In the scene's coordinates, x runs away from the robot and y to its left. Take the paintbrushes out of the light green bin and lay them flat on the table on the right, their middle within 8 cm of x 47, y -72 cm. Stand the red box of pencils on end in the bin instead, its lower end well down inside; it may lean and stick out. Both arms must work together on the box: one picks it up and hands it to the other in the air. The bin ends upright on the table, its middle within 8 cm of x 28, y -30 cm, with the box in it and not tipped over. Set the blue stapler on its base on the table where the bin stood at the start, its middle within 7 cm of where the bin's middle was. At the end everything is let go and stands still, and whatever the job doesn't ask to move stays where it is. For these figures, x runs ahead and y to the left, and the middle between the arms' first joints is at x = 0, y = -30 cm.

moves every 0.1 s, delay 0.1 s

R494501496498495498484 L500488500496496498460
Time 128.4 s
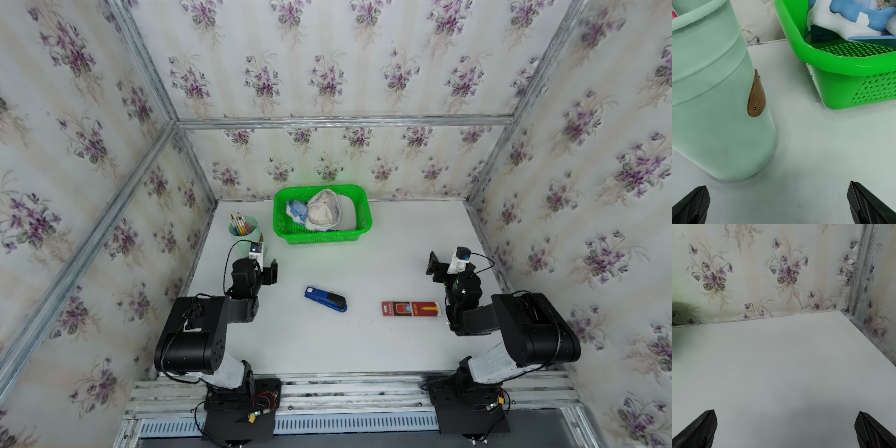C550 R593693376509516598599505490089 L437704376498543590599510497088

R488502493495490495484 L499477500493492497460
R481502488492485493491 L499460501490488495462
R477502486491482491500 L498453501488484494482
R480507488491484492500 L496471496486485495491
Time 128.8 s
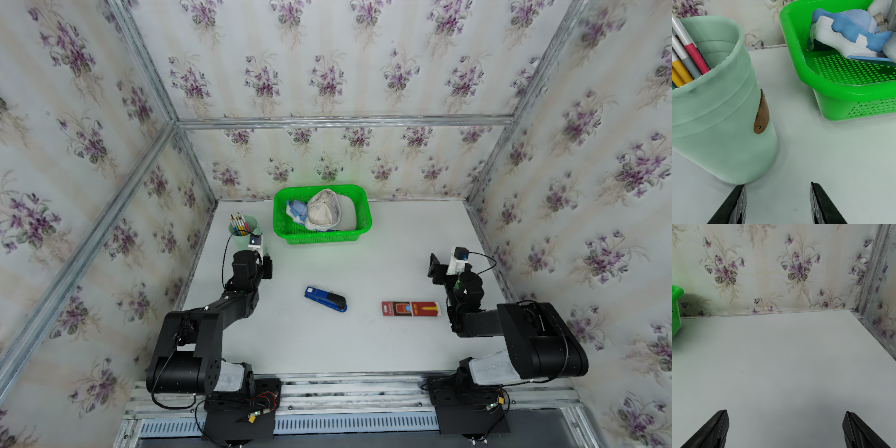C550 R590691374502518598600502498073 L438694378495546589600507502036

R479515486488483490500 L494482491481483494500
R478519484486481489500 L492487490477482494500
R483514487489484491500 L493488491481485495500
R482511486489482491500 L492485501483484495500
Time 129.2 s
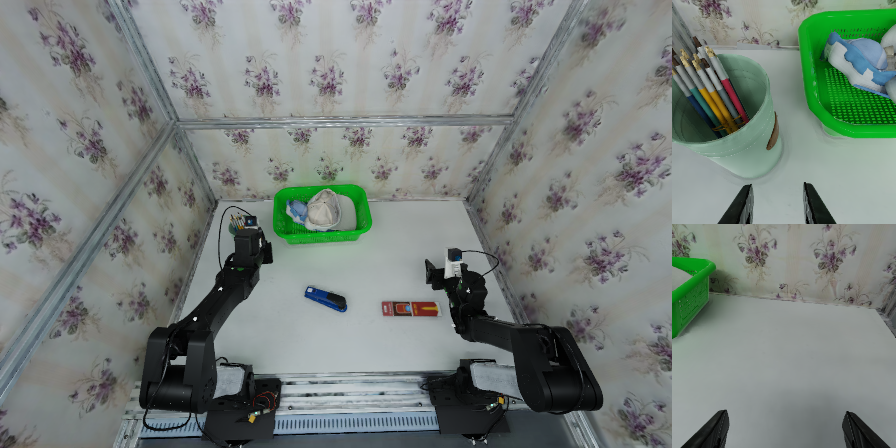C550 R585693371488527596599494514073 L438682380487556581599502515032

R480512486488480490500 L490494505479482494500
R477508484488477489500 L489498518478481494500
R476504484489475489500 L489497524481481494500
R476507482488475489500 L488504525482483495500
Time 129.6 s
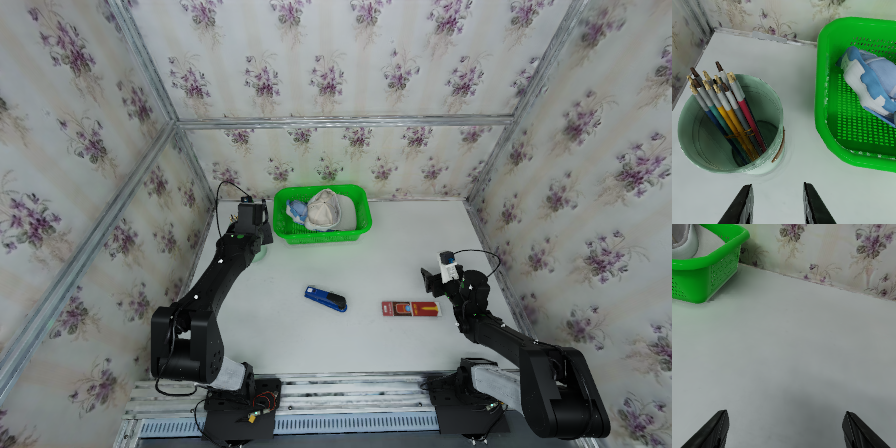C550 R580696366475538589594487531073 L436675387480569570596499529032

R477510480486474488500 L487509525483484495500
R478511479486474488500 L487510523484485496500
R480510478487474489500 L485509520486486497500
R481509477487474489500 L486507507489489499500
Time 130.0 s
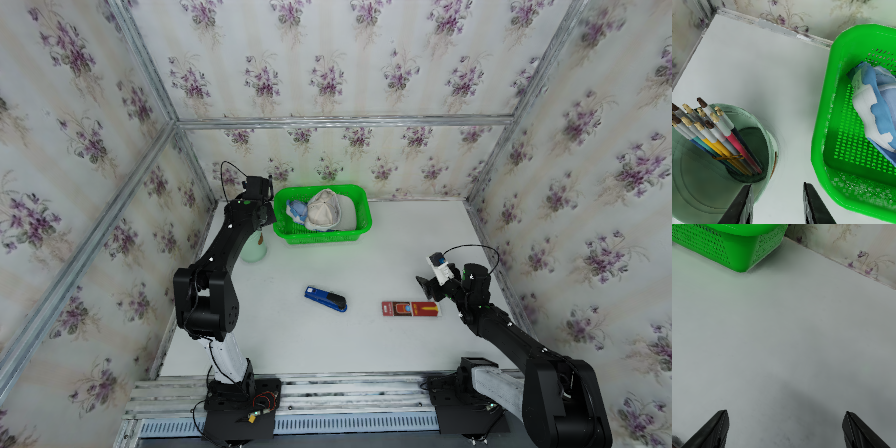C550 R575698362462552577583482553073 L435676400477579557591498540032

R482510476487474489500 L489506496492492500500
R484510475486474489500 L491505490494495501500
R484513474486473490500 L492502493496496501500
R486513473485473490500 L492500496498496501500
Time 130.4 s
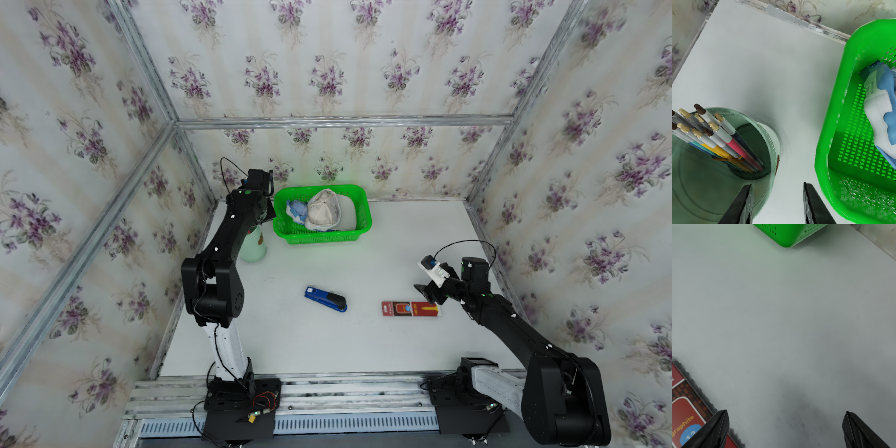C550 R571700357454565561566479572073 L434677401475583550589499545032

R486513472485473490500 L492499498499496501500
R487511472486473490500 L493499499500497501500
R487510471486473491500 L496500500
R489511470486474491500 L498501500
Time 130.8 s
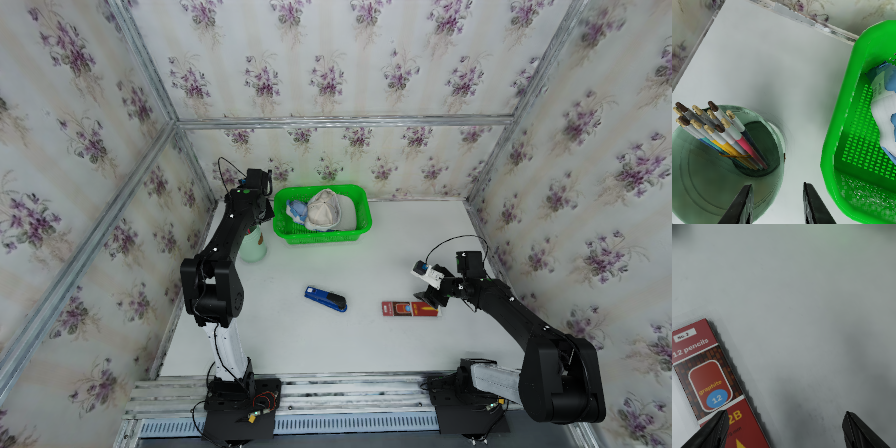C550 R569704352451577540545483587073 L432677400473583549588500547032

R492511471486475491500
R494507475488481494500
R497506478489483494500
R498505480490485494500
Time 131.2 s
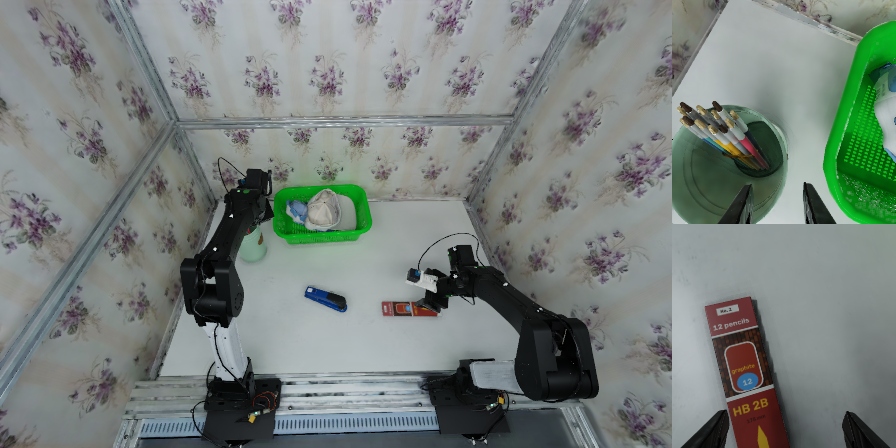C550 R567707347451585522525489596073 L432677400473583549588501548032

R498505481491485494500
R499505482491487495500
R500505482491488495500
R500504483491488495500
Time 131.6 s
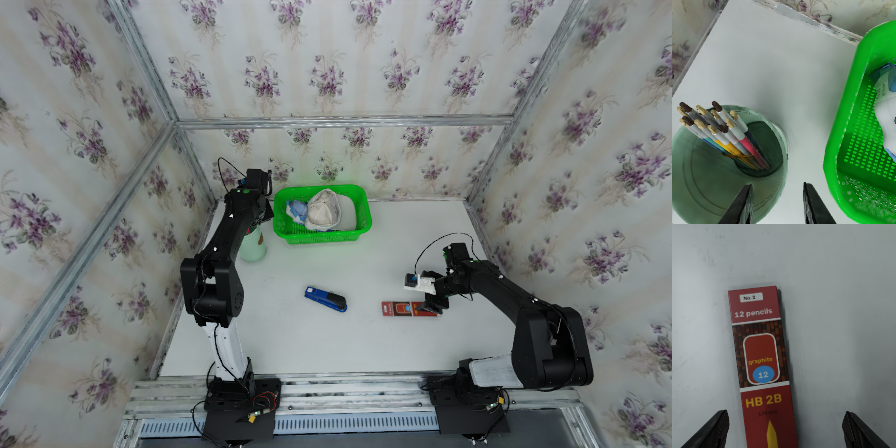C550 R567708344454588511512493599073 L432677400473583549588501548032

R500504483491488495500
R500502485492491496500
R500500488494494498500
R500499489495497499500
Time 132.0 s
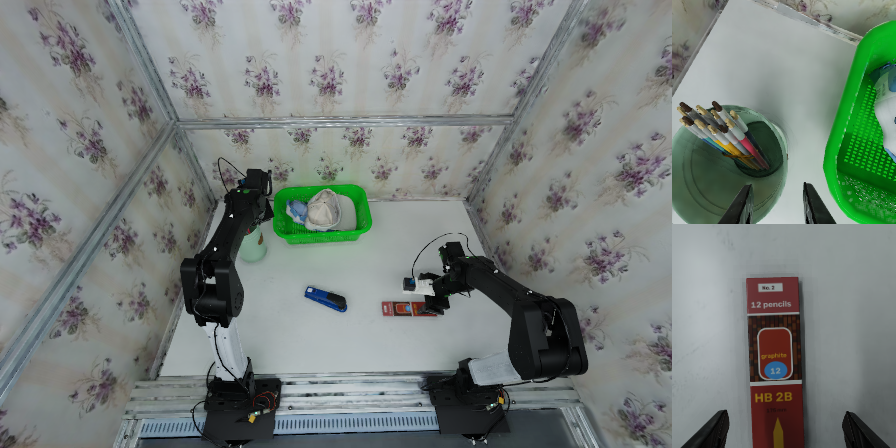C550 R567710342458591504503497600073 L432677400473583549588501548032

R499498491495498500500
R499498491495498500500
R499498491495498500500
R499498492496499500500
